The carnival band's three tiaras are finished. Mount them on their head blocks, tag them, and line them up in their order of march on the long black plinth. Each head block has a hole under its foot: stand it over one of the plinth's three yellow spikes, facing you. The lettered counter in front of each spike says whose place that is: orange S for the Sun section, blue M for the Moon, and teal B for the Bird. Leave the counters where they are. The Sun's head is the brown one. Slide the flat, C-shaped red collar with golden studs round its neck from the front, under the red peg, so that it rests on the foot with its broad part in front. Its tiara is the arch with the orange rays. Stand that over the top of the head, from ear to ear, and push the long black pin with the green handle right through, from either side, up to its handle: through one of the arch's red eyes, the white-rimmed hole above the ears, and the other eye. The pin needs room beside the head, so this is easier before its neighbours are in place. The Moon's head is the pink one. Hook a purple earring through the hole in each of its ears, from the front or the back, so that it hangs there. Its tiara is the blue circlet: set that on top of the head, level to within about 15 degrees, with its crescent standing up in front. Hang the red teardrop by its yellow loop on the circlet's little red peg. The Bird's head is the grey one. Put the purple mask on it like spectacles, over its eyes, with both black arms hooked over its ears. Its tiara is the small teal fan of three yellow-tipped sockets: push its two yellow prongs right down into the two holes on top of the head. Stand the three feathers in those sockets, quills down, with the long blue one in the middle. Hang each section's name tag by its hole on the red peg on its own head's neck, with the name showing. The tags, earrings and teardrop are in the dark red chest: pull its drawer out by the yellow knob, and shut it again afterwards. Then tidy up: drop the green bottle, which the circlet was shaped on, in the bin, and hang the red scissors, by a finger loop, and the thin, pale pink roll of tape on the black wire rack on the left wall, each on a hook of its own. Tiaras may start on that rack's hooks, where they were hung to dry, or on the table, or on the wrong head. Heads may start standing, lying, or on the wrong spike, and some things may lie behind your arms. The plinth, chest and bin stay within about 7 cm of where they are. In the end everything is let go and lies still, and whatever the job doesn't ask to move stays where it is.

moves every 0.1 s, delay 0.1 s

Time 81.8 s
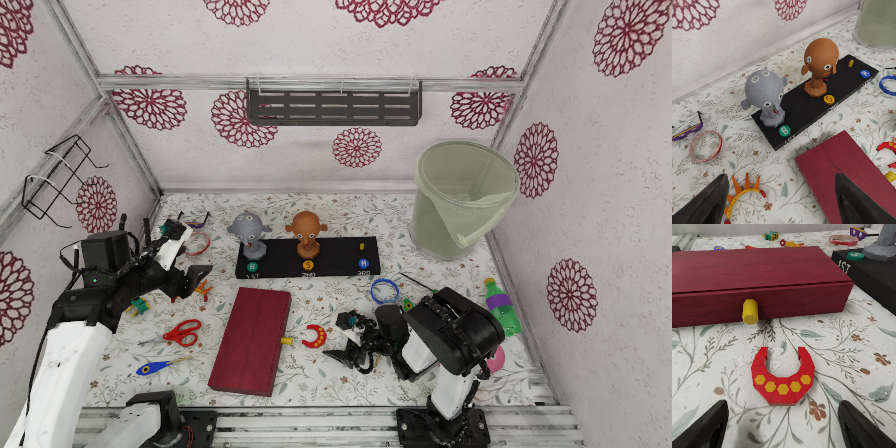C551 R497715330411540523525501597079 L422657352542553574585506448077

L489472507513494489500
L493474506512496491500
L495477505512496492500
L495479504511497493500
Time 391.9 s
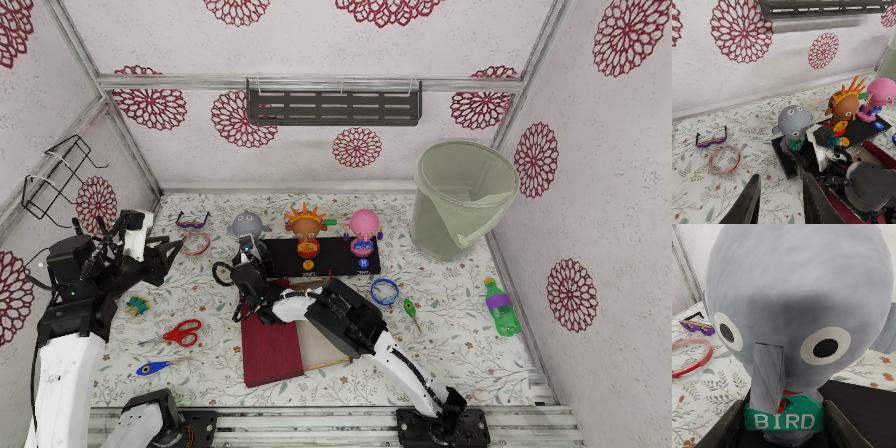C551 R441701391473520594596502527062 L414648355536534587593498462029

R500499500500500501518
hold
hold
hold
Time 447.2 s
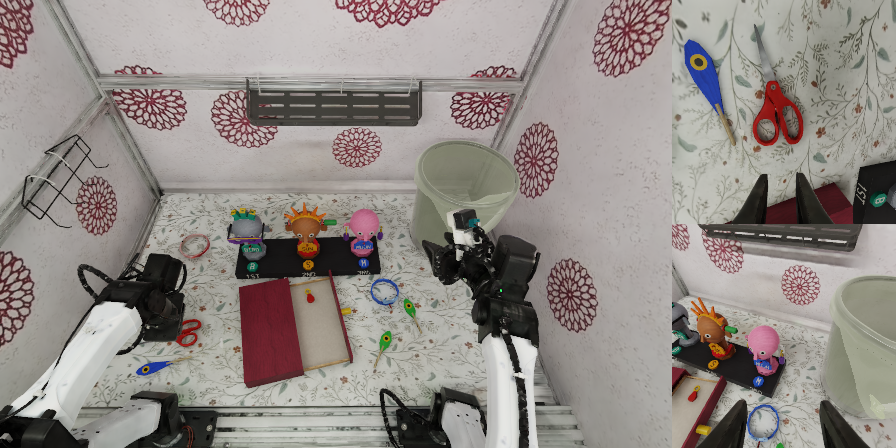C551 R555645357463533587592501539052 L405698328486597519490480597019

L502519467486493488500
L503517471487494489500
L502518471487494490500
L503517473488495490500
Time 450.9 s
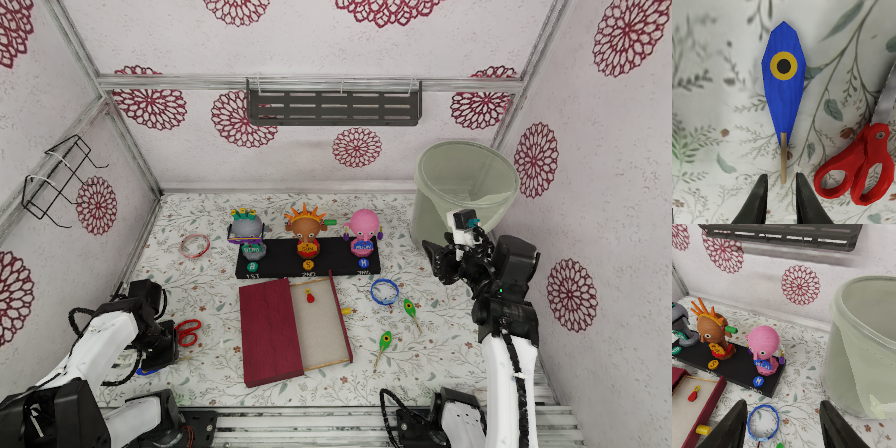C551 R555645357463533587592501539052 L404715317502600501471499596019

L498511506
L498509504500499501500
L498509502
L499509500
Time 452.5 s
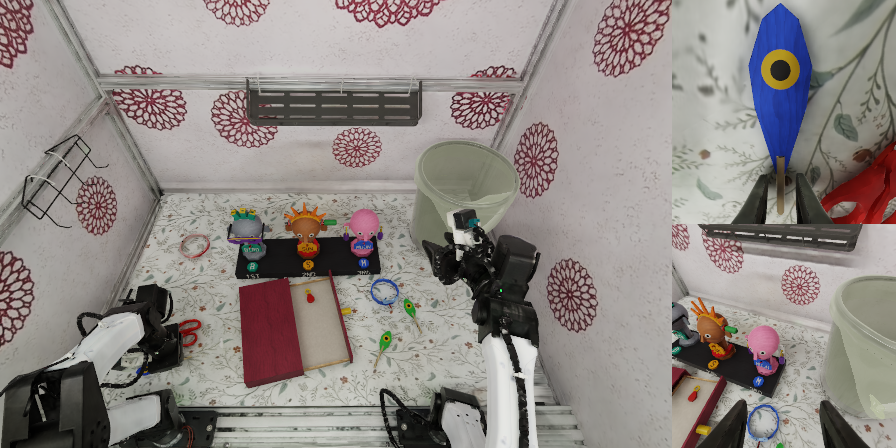C551 R555645357463533587592501539052 L404721317502600501470500595019

hold
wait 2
L499501500500501500481
L499501499500501500481
L499501500500501500494
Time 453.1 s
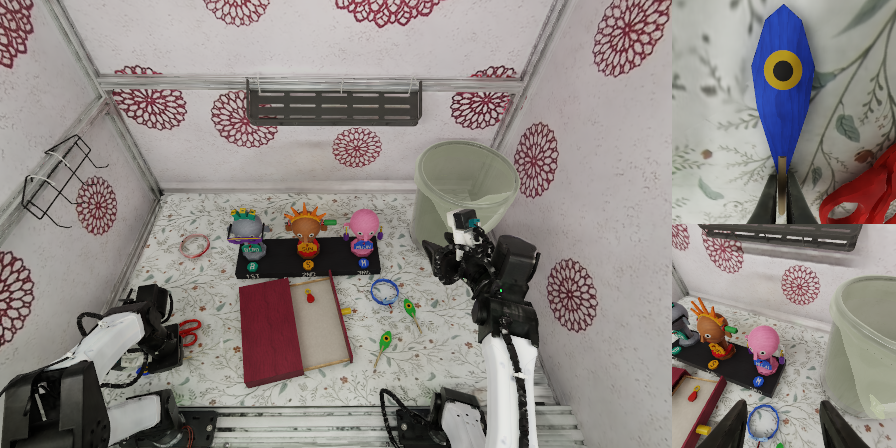C551 R555645357463533587592501539052 L404721317502600500470501595005

hold
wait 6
L500487494498500500496
L501473489495500500496
L500457495498502503496
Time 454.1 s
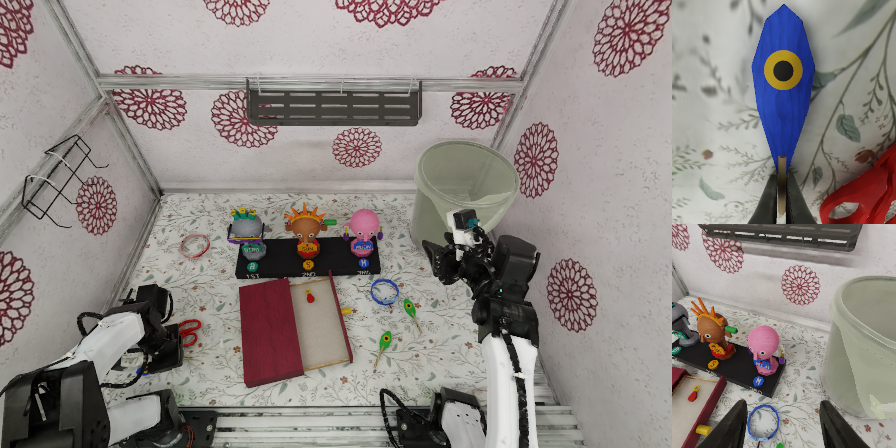C551 R555645357463533587592501539052 L404720316502600498471502596005

L499446503502504507496
L502443510506508511496
L504444513508510514496
L506447517509511516496
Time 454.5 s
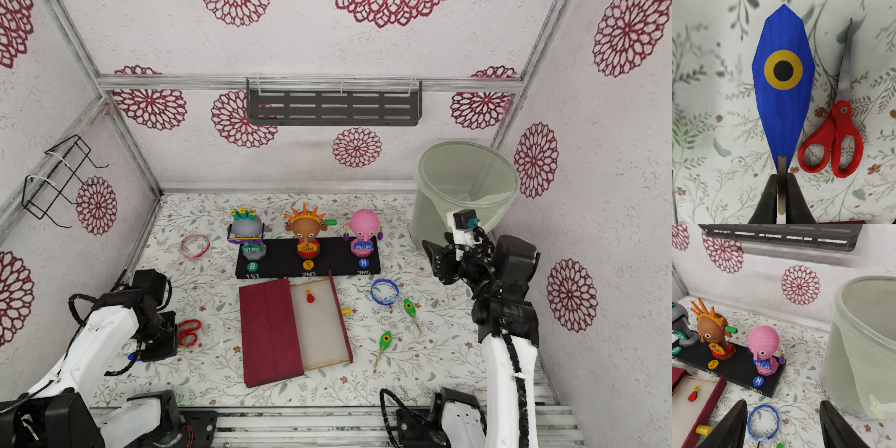C551 R555645357463533587592501539052 L405704321493600507481492598005

L505449520511511517496
L505454523512511518496
L505456525513511518496
L505459528513511518496
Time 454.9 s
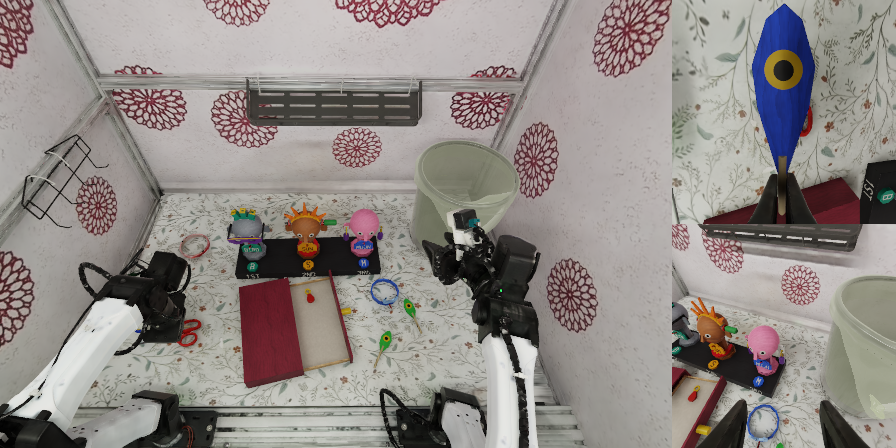C551 R555645357463533587592501539052 L410691329480596521500479598005

L505460531513512518496
L506461533514512518496
L508461535515513518496
L509461537516514518496
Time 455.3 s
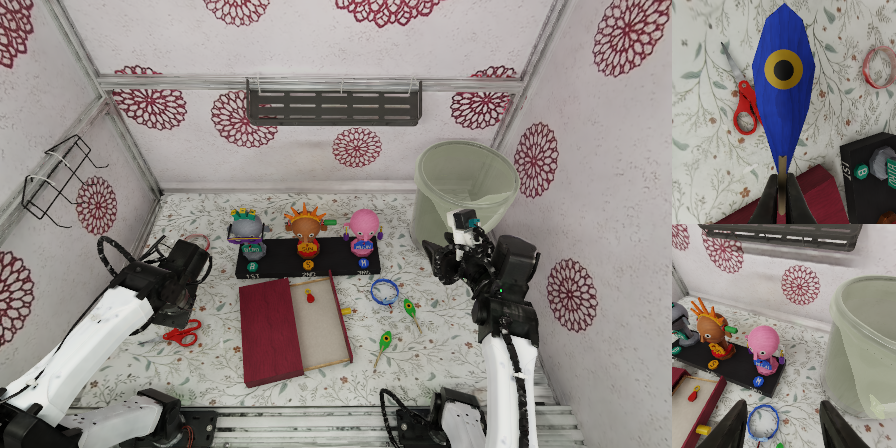C551 R555645357463533587592501539052 L414682337469589534519471594005

L510460539517515518496
L511460540517515518496
L512459541518515518496
L513458542518516518496
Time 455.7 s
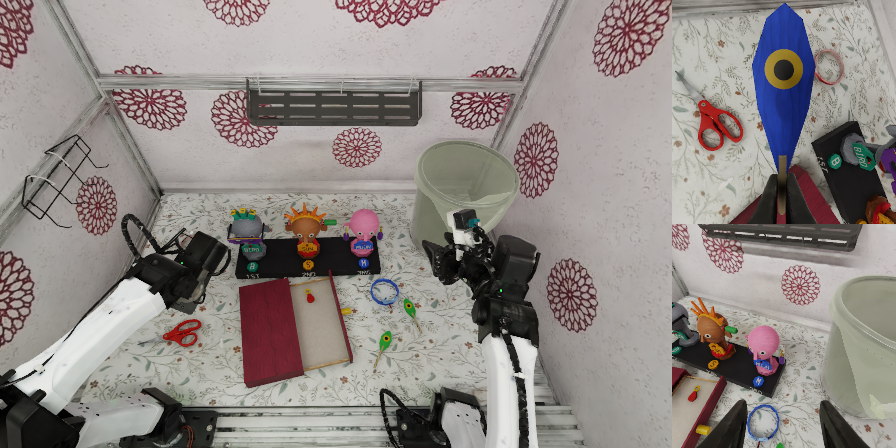C551 R555645357463533587592501539052 L418676347462578549539465585005

L514457542518516517496
L515455543519516517496
L517454544519516517496
L518454544520516517496
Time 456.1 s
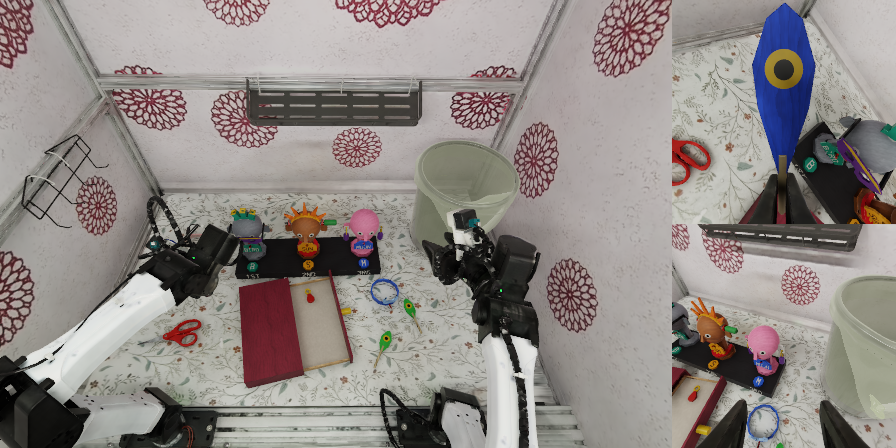C551 R555645357463533587592501539052 L423670358461565565559464572005

L518453543520516517496
L517453542521516516496
L516455541520516517496
L516459539520515517496
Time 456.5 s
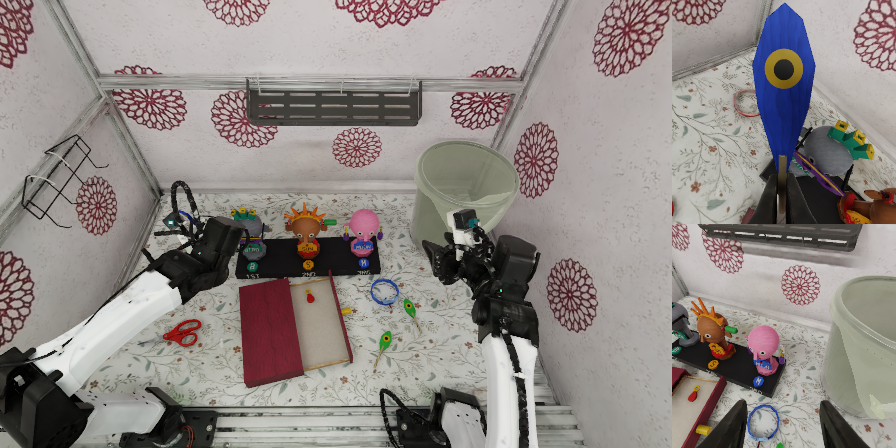C551 R555645357463533587592501539052 L428662369465549579576466555005

L518459538520516517496
L517459537520516516496
L517458536521516516496
L518459535522517515496
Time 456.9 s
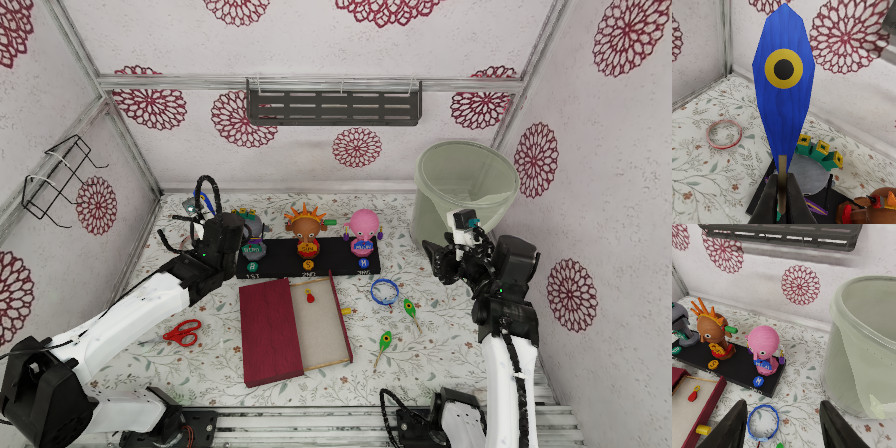C551 R555645357463533587592501539052 L432658379470534589589476539005

L520461533522519514496
L521463531522520514496
L521463530523520514496
L520468526523519512496
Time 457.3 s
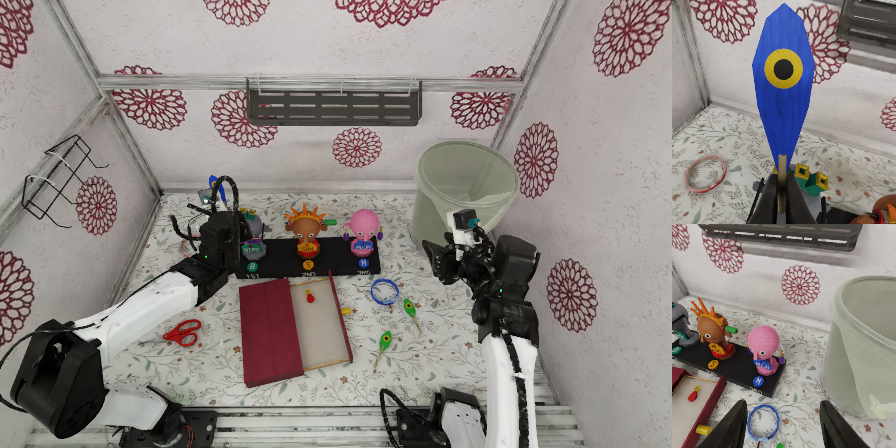C551 R555645357463533587592501539052 L436658388481520596597488521005

L517472521521517511496
L514472515520515508496
L511470510517511505496
L508470506515508502496
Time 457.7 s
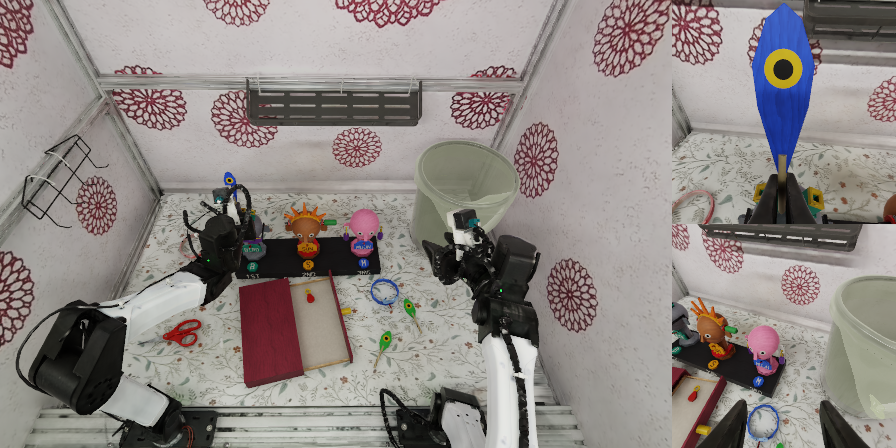C551 R555645357463533587592501539052 L439661394492512599600499508005

L506473504513506500496
L504478504511505499496
L503482504510505499496
L503482504509504499496
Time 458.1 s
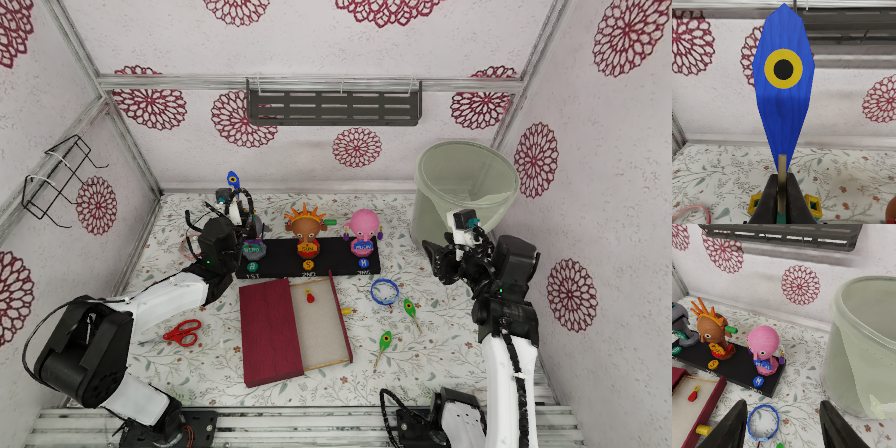C551 R555645357463533587592501539052 L439661395494509599600501506005

L503479502509504499496
L503476502509503498496
L502476501509503498496
L502475501509503498496
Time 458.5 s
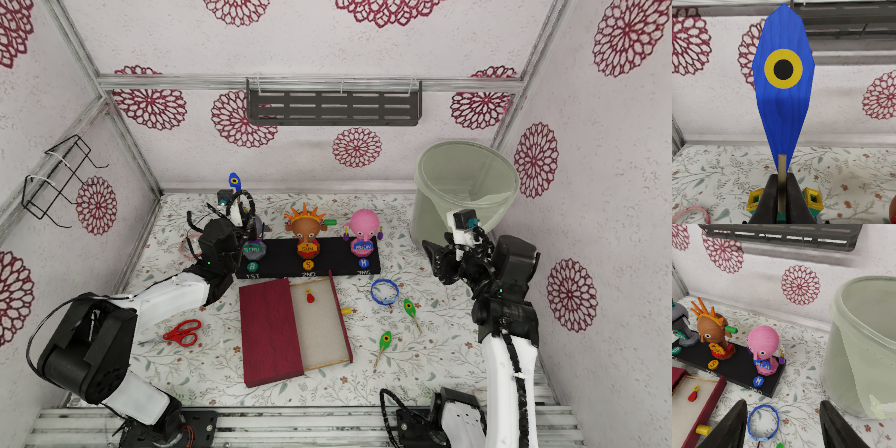C551 R555645357463533587592501539052 L440662395495509600600502505005

L502476501509503497496
L502475501509503497496
L502477501508502497496
L502480500507502498496
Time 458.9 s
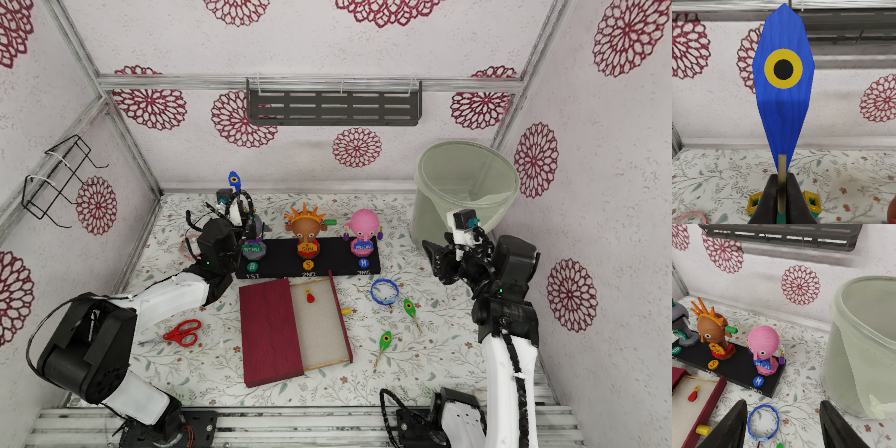C551 R555645357463533587592501539052 L440660396497505600600501503005

L501484500505501498496
L500488500504500499496
L500491500
L500493500
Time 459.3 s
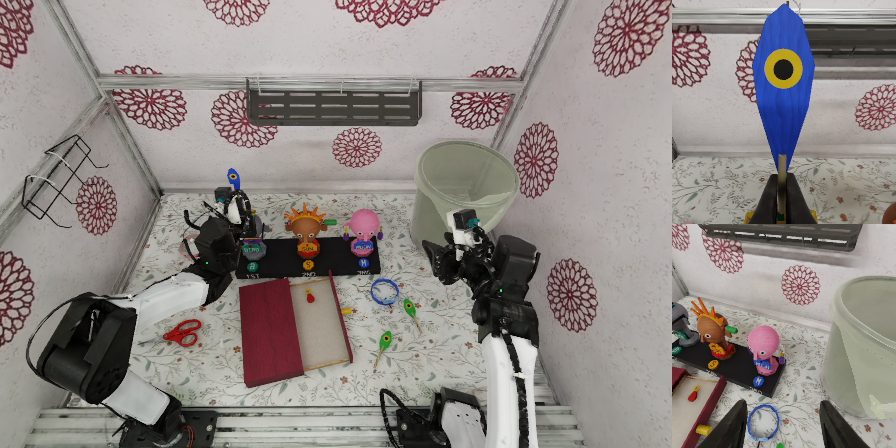C551 R555645357463533587592501539052 L440658396498501600600500502005

L499495500
L500495500
L500496500
L499497499
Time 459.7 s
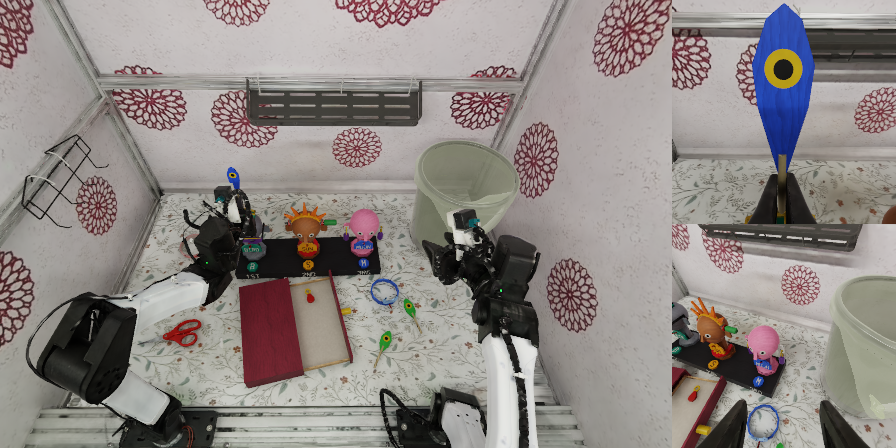C551 R555645357463533587592501539052 L440656396498500600600499502005

L500499499
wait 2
L500503500499502500496
L499507500499504499496
L499508500499504500496
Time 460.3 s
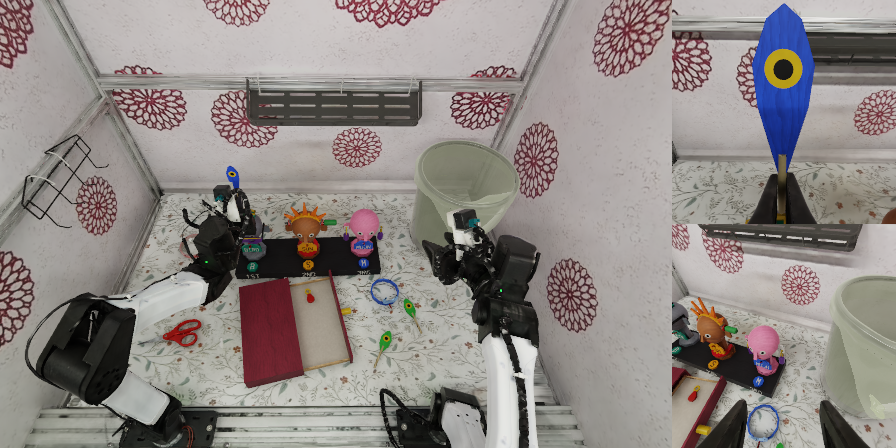C551 R555645357463533587592501539052 L440656396498500600600499502005

L499511500499505499496
L500514499499506499496
L501514498499505499496
L501513498499503499496
